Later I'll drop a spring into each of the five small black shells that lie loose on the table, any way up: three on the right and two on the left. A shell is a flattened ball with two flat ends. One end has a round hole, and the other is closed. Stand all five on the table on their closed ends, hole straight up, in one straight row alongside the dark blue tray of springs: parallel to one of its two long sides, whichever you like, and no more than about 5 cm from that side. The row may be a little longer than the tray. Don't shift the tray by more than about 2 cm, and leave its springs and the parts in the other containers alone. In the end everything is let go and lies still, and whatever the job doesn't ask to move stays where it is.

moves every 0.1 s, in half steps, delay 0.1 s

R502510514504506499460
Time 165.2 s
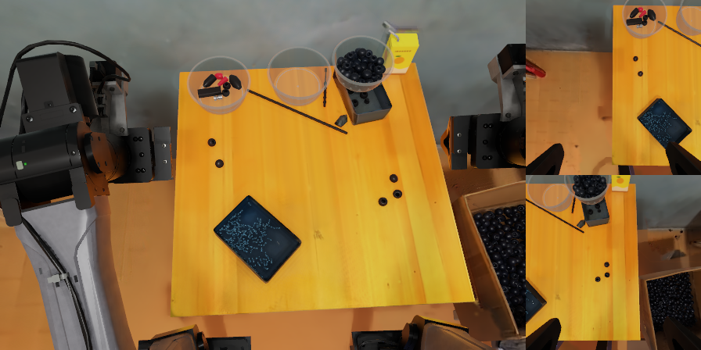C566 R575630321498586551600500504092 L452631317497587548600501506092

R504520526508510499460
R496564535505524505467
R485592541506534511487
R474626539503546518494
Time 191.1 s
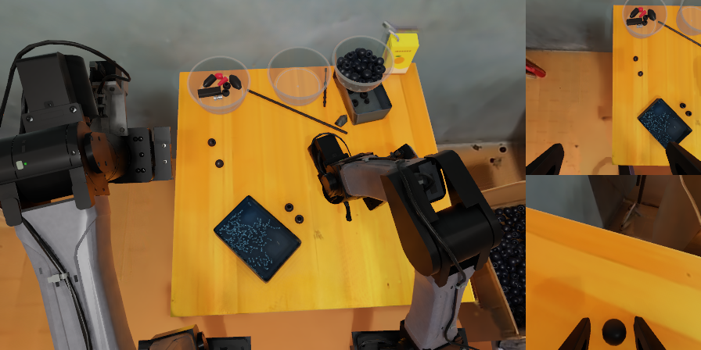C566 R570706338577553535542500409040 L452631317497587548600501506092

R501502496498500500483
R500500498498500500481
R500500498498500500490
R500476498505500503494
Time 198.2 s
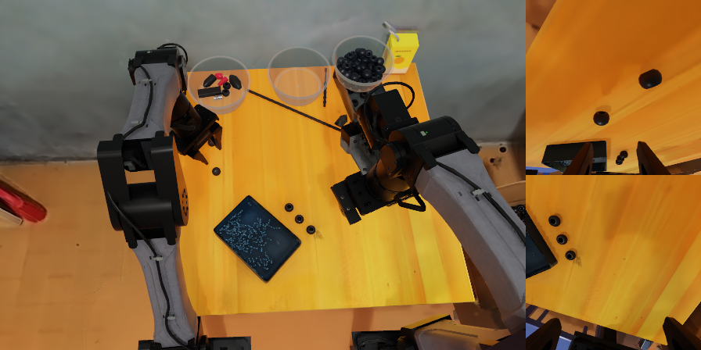C566 R546669313494599512592501538091 L471696348532594484564491577041

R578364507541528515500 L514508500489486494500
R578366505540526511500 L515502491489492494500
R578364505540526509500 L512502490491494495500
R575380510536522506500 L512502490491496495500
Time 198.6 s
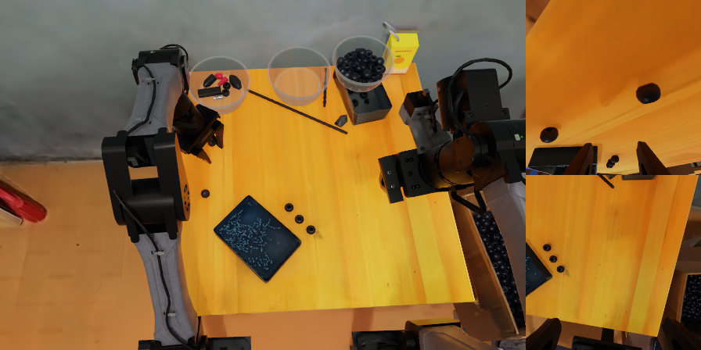C566 R560651317493595531598501520091 L472698350533593484559493580041

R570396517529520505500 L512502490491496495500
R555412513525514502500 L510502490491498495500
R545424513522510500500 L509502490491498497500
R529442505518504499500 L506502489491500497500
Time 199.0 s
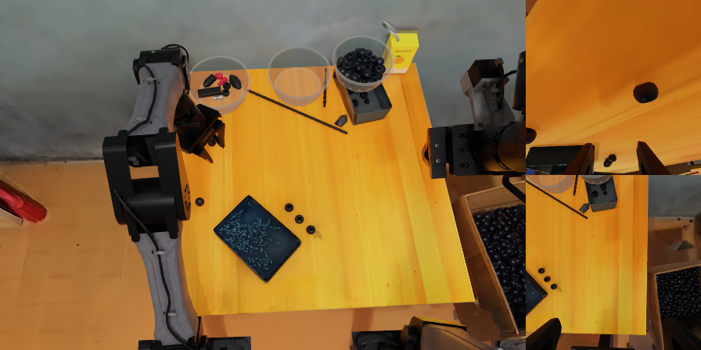C566 R572637320497590543600501505091 L473698350534593484558492581041

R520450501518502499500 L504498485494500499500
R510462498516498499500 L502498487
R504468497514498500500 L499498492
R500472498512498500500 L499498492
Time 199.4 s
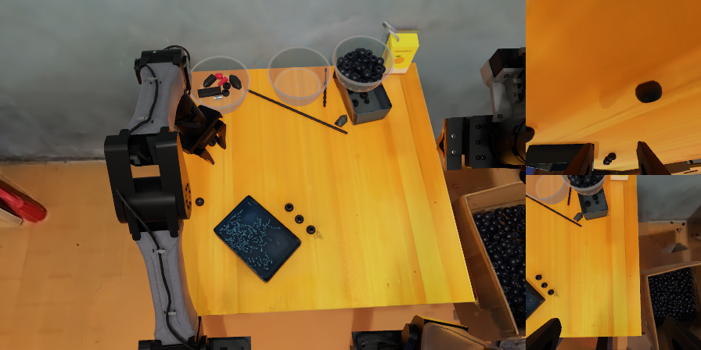C566 R575634321499589546600500502091 L473698349535592482558494582041

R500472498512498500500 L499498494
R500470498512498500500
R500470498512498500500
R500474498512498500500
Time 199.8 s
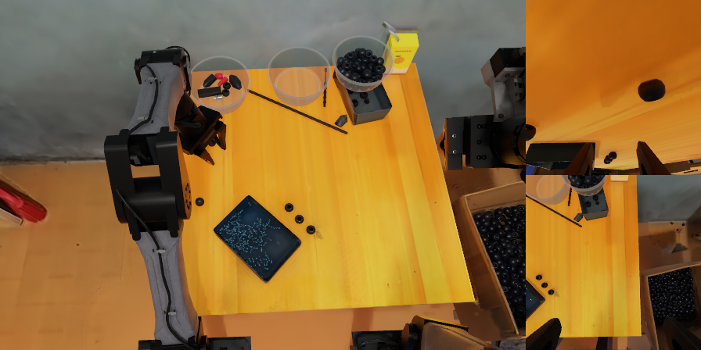C566 R575633321499588547600500503091 L473698349535592482558494582041

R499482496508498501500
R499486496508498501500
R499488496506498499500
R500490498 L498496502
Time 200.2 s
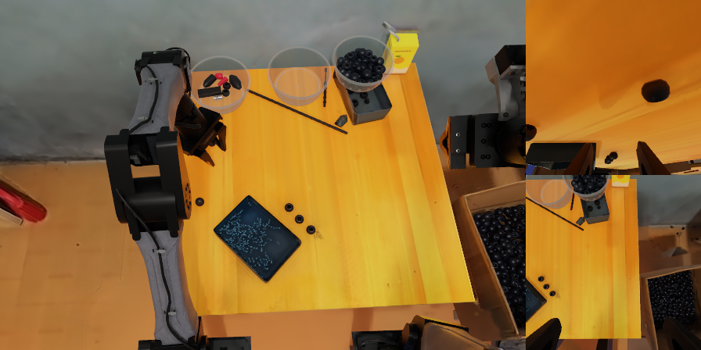C566 R575631321498587549600501503091 L473698348535592481558495582041

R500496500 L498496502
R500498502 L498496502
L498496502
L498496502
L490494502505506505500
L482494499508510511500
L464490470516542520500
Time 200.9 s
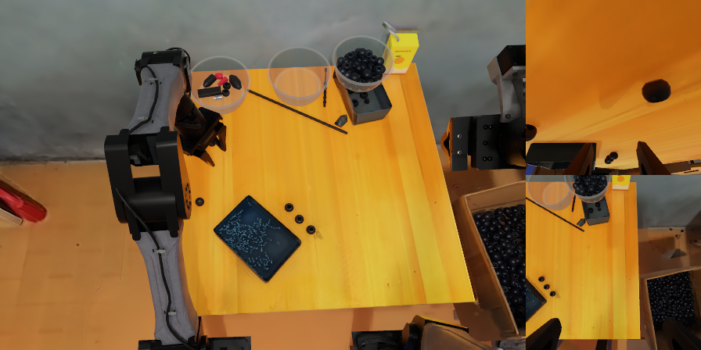C566 R575630320498587550600500504091 L473699348535592481558495582041

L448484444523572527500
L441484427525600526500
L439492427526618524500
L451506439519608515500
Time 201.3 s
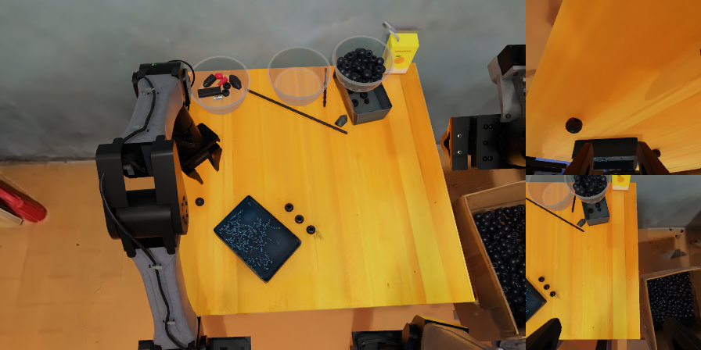C566 R575630321498587550600500504091 L469697335522594474579498561041

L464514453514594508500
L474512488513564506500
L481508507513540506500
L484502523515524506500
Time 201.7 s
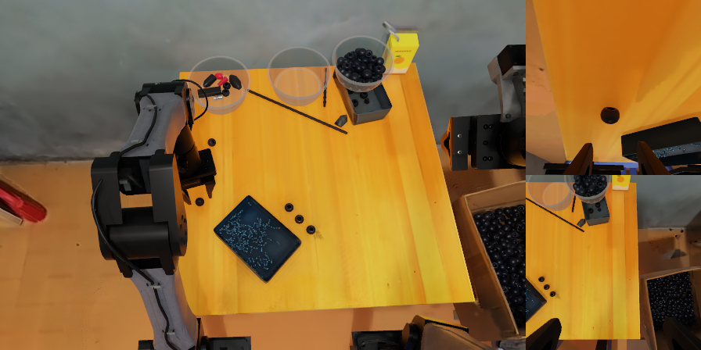C566 R575630321498587550600500504091 L465698324511594469597497526041

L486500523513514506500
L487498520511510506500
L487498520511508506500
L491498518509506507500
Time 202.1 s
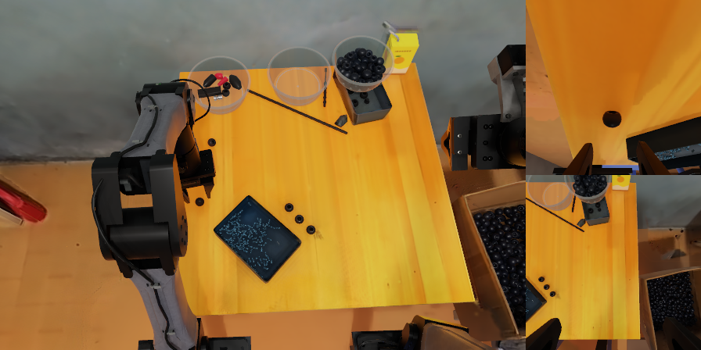C566 R575630321498587550600500504091 L464698325509595471598497520041

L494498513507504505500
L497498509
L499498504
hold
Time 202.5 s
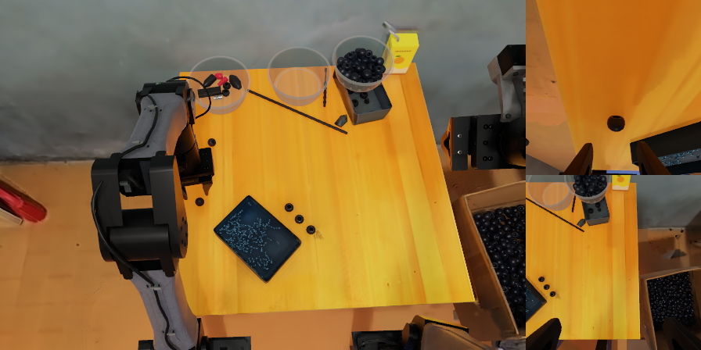C566 R575630321498587550600500504091 L463698326506596474598499517041

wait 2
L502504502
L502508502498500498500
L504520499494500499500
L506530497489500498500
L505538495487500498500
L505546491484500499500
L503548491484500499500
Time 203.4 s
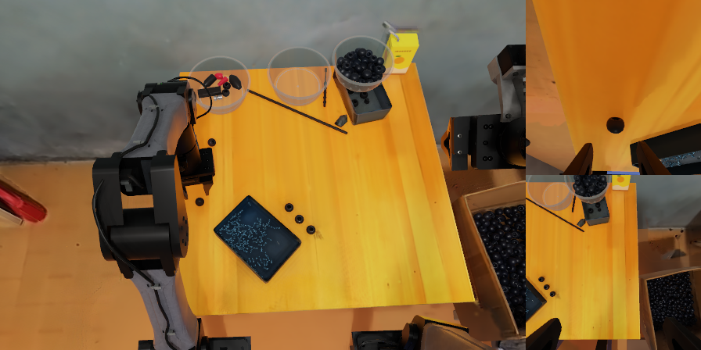C566 R575630321498587550600500504091 L463699327505596473599499517041

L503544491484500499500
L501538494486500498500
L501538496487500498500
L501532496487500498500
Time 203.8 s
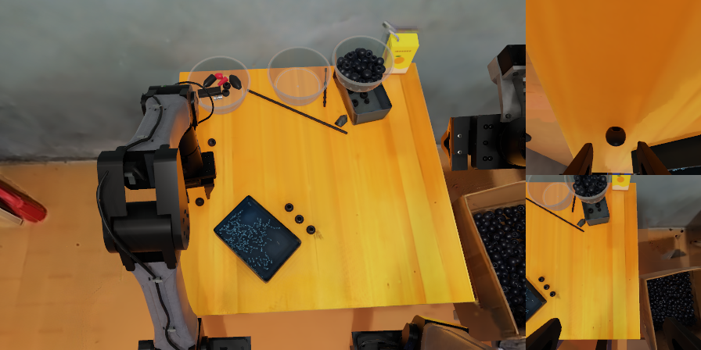C566 R575630321498587550600500504091 L464702326505595469599500517041

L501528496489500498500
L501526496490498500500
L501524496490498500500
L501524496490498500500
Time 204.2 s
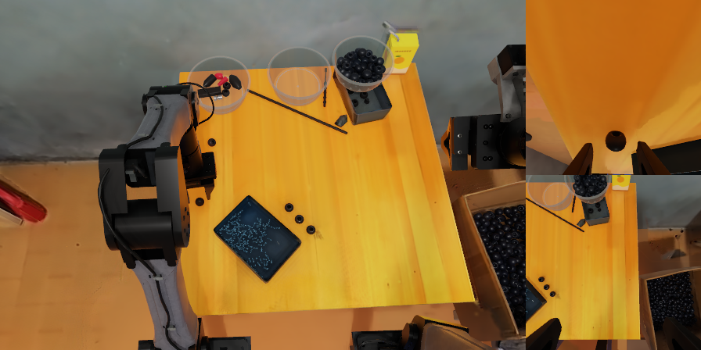C566 R575630321498586550600500504091 L464703326505595469599500516041

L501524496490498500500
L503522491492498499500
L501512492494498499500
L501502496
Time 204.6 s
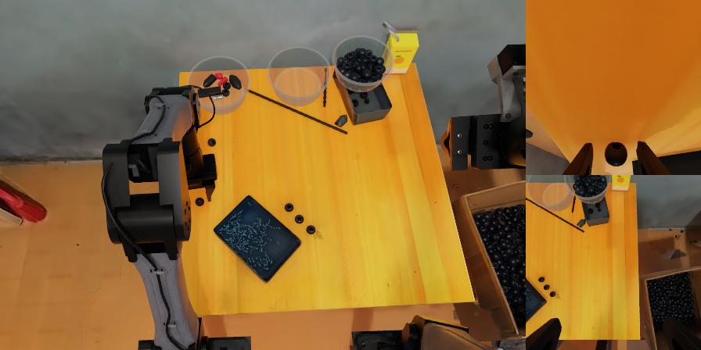C566 R575630321498586550600500504091 L464706326506594466599500516040

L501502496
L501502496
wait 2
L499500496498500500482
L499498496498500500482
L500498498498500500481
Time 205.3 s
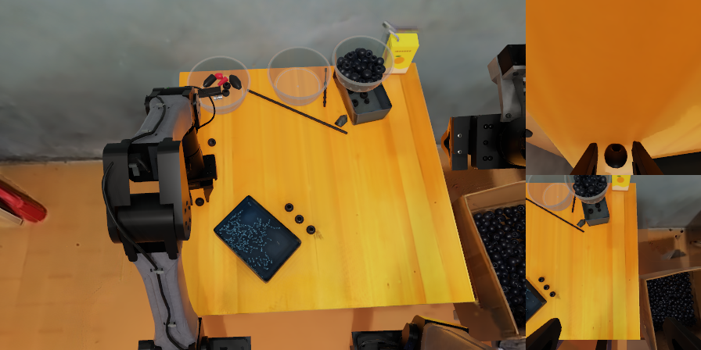C566 R575630321498586550600500504091 L464706326506594465599500517028

L500498498498500500489
L500470498508500501494
L500442498518500501500
L499402496531500503500
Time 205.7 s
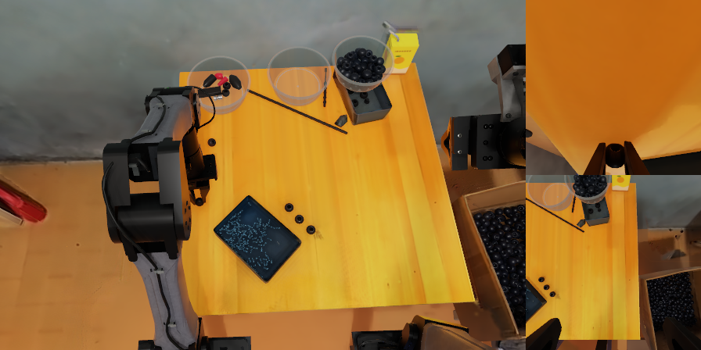C566 R575630321498586550600500504091 L464706326506594465599500517017

L498368498545500502500
L497360507553496511506
L497372507550494520500
L510416510542480533500
